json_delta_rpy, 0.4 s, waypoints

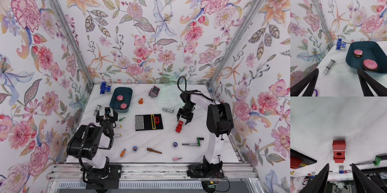R 309 -208 62, -28 14 -95, -46 -89 1, 53. L 349 336 134, 95 31 -8, 29 -93 -24, 94. Camera -124 71 882, 63 -1 -77, 0 -100 1

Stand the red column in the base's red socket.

{"right": {"position": {"x": -6.4, "y": 4.0, "z": -34.4}, "rotation": {"roll": 0.0, "pitch": -0.4, "yaw": 0.9}}}
